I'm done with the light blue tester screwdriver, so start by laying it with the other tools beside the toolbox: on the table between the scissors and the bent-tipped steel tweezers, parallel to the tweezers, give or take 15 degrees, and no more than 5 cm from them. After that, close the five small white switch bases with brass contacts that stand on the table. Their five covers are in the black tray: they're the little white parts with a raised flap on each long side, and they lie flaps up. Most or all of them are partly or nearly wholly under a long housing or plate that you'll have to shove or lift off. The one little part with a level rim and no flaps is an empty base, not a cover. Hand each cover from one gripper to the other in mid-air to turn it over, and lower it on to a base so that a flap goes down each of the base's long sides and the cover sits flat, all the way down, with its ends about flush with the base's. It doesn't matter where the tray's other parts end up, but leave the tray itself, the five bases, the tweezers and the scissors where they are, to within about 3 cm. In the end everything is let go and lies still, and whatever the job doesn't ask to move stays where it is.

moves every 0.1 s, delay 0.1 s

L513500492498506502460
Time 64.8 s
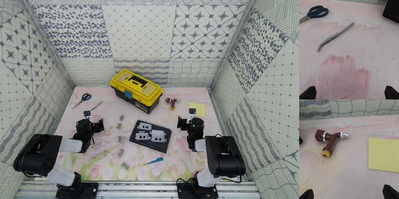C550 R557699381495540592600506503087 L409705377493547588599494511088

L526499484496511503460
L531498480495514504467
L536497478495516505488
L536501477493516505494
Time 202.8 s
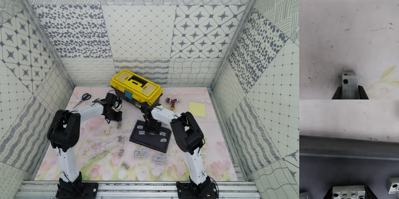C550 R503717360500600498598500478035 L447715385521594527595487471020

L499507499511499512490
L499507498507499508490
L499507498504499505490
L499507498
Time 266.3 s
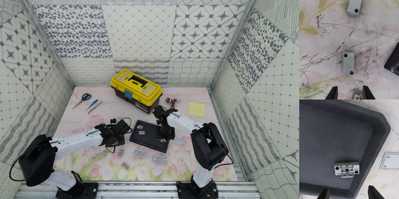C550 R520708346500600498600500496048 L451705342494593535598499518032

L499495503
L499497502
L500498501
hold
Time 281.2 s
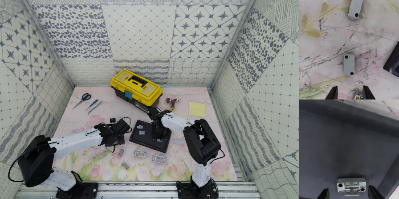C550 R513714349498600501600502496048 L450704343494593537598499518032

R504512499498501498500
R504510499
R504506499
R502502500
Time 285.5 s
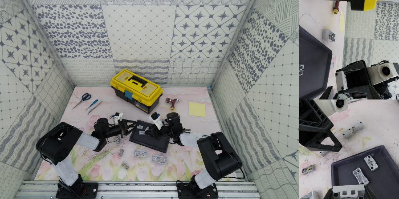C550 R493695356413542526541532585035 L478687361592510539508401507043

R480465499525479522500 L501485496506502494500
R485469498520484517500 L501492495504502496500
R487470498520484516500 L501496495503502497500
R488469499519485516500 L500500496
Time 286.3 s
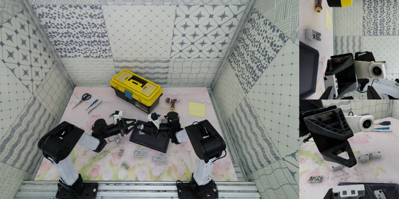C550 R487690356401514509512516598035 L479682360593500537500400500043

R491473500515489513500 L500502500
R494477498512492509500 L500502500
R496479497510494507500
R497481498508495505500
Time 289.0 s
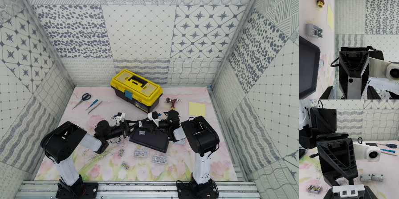C550 R484683357400501499499501600035 L483684357593502536501400502043

L505496500503499500500
L503496502
L502496502
L502496501
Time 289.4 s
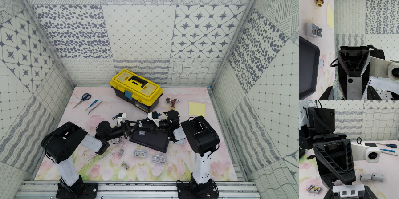C550 R484683357400501499499501600035 L484684357593502537501400501043

L502496501
L502495501
L502496501
L501496501
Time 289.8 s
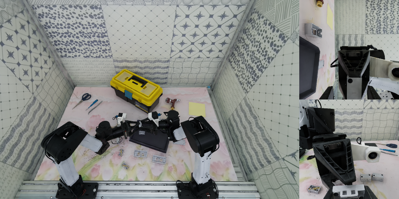C550 R484683357400501499499501600035 L484684357593502537502400500043

L501496501
L501496502
L501496502
L500496501
L500498500
hold
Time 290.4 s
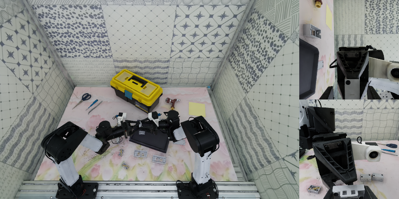C550 R484683357400501499499501600035 L484683357593501537501400499043

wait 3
L500499500500500499468
L500499500500500499468
L500499500500500500483
L500501500499500500492
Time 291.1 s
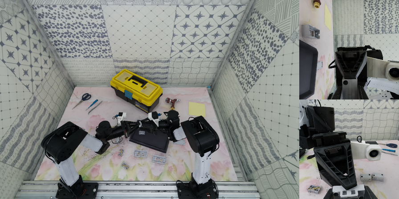C550 R484683357400501499499501600035 L484683357593500537501400499020

L500501500499500500492
L500501500499500500492
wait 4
R500500500500500500514
R500499500500500500514
R500499500500500500509
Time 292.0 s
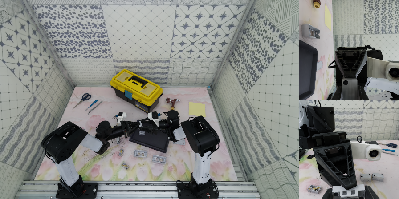C550 R484683357400501499499501600048 L484683357593500537501400499020

hold
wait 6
R515498503500502500500 L492503496500501505490
R530497506500505500500 L483506492500501511490
R533497506500505500500 L481505491501502512490
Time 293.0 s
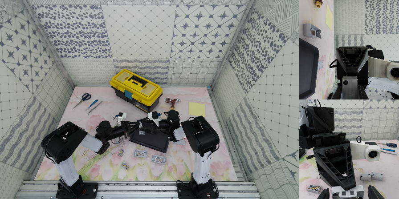C550 R486683358400501501501502600048 L484683357593503537503400500020

R537493505501508500500 L482507488502503516490
R536490505501509500500 L487515485501504520490
R531491503501509500500 L491520484499504519490
R520494500501505500500 L489521482499504522490
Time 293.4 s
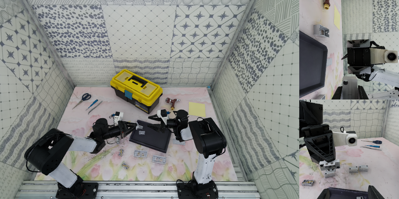C550 R499681363401501514514501599048 L479683354592515536518402497020

R508499495 L488524482499504525490
R502502494 L487522481500504528490
R501502493 L486519483501504529490
R501502492 L486522481501505530490
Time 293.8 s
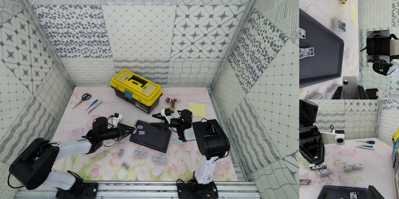C550 R501680364401501516516501599048 L476686350588533534536407496020

R501502492 L485525479500505531490
R501500493 L483525478500505532490
R500498496 L482523479500505532490
R500497498 L481520480501504531490
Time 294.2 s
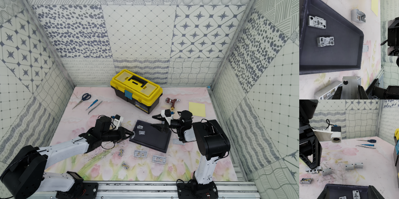C550 R501681362401501516516502599048 L474692344576558530563422492019

L480519481501504531490
L479518481501504531490
L478516482502503531490
L478515483502503531490
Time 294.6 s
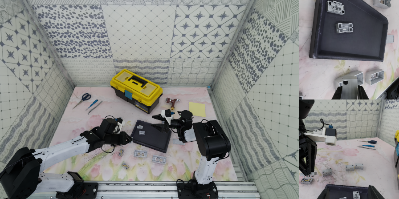C550 R501680362401501515515501599048 L471696339561574527579440487019

L477515483502503531490
L476515485502502531490
L475517485501502532490
L474518484500502533490
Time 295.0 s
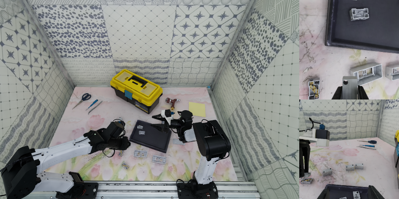C550 R501680362401501515515501599048 L468700333541587528591463482019

L473516485501502532490
L473513486501501530490
L474511488501500527490
L476509491501499524490
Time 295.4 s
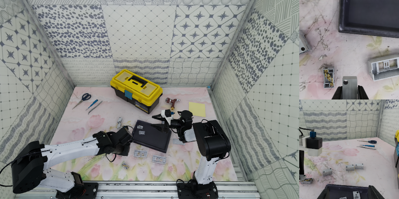C550 R501680362401501515515501599048 L464704328517595528597489476019

L480505494501499518490
L481504495501499515490
L483503495501499515490
L484504494501499515490
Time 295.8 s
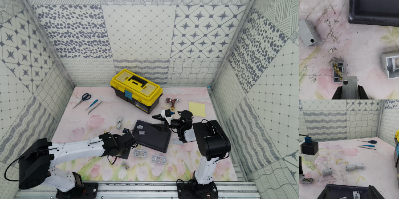C550 R501680362401501515515501599048 L461707326502596529597506475019

L485504493501500516490
L484503494501499515490
L485501497501499512490
L486499499501498509490
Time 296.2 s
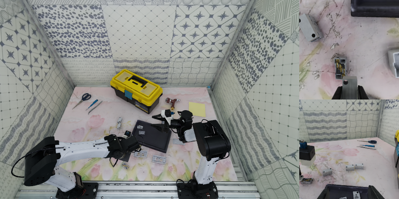C550 R501680362401501515515501599048 L460708324493595530595515474019

L487498500501499507490
L489498500501499506490
L490499500500499505490
L490499499500499505490
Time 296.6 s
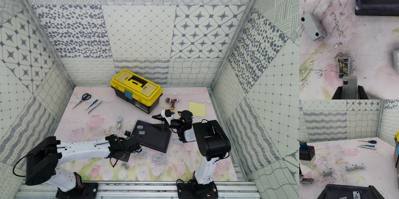C550 R501680362401501515515501599048 L459708324491595531595517474019

L492499499500499504490
L494499500500499503490
L497500500
hold
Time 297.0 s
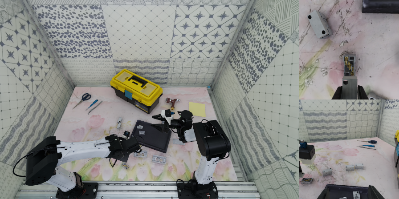C550 R501680362401501515515501599048 L457708324488594531595520475019

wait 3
L500503506
L499505510501499499490
L500506512
L500507512501499498490
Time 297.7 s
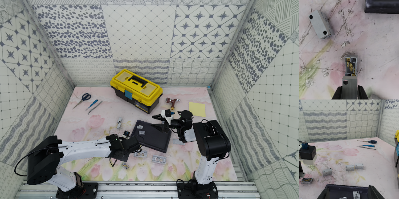C550 R501680362401501515515501599048 L457709325487594531595521476019

L501508510
L501509508
L500508506
L499508504
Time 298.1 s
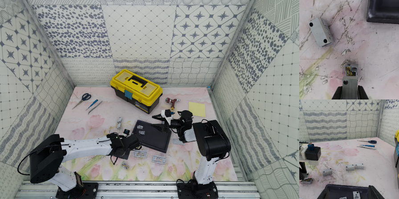C550 R501680362401501515515501599048 L457710328487594531595520478019

L499508502
L498509500
L497510499
L496509499
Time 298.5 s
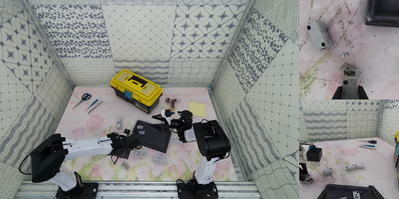C550 R501680362401501515515501599048 L458711329488594531596520478019

L496508499
L497506500
L497505500
L497505499
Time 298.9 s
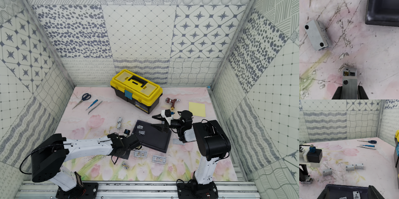C550 R501680362401501515515501599048 L458712329488594531595520478019

L497505499
L497505499
L498503500
hold
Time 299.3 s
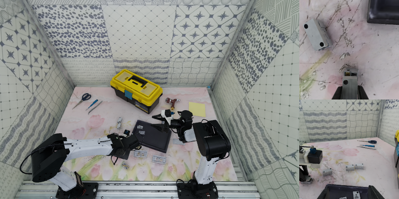C550 R501680362401501515515501599048 L457713329487594531595520477019

hold
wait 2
L501502498
L503503498
L503503498
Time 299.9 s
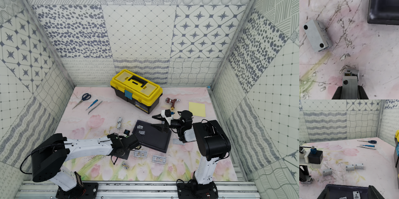C550 R501680362401501515515501599048 L457713329487594531595520477019

L502503498
L502502499
L502502499
L501502500
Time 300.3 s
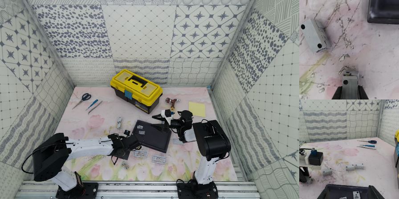C550 R501680362401501515515501599048 L457714329487594531595521477019

L500503500
L499503499
L499504499
L501505500501500495490
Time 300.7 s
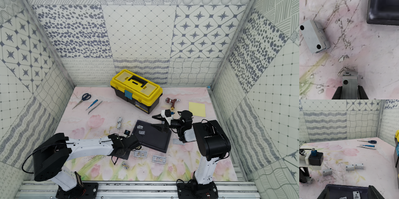C550 R501680362401501515515501599048 L457714329487594531595520477019

L504505501502500491490
L504506500503500487490
L504507500503500485490
L503508500503500484490
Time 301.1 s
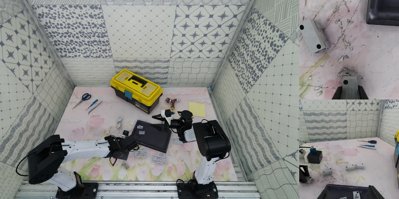C550 R501680362401501515515501599048 L457715329496594535597512477019

L503508499503501484490
L501509499501501489490
L500509498500501493490
L500509498499500497490
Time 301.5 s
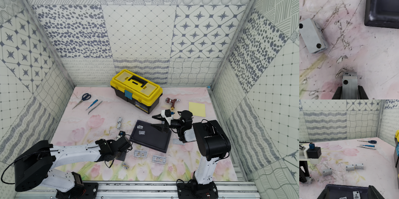C550 R501680362401501515515501599048 L456715329508592538597501477019

L500509498
L500509498
L500509498
L500509498
L500509498
L500509498
L500509498
L500509498
L500509498
L500509498
L500509498
L500509498
L500505498
L500502498
L500499498
L500495498
L500492497
L500489497
L501486497
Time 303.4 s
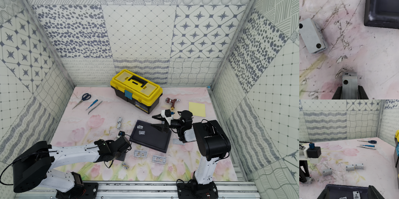C550 R501680362401501515515501599048 L456715329509592538597501477019

L502484498
L504485500500500497490
L507486501500500496490
L507488502501500496490
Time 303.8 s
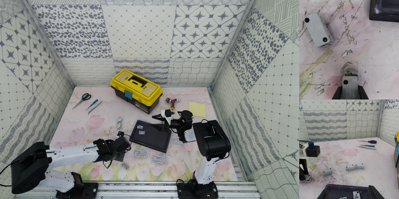C550 R501680362401501515515501599048 L454714327506593536597503476020

L508488502501500496490
L508488503501500495490
L509488503501500495490
L508490503501500496490
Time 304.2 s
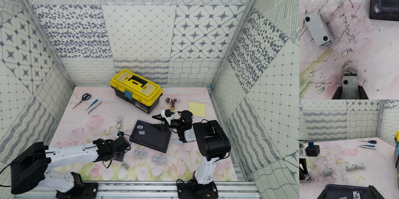C550 R501680362401501515515501599048 L455713327507593536597502476020

L505494502
L502498500
hold
hold
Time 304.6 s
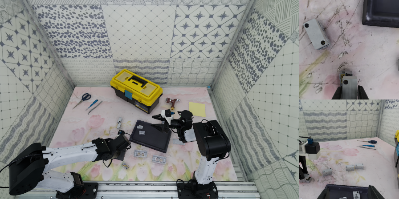C550 R501680362401501515515501599048 L456711328509593536597500476019

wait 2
L501498498499499504490
L502496495498499509490
L502496493497499513490
L497500490496499517490
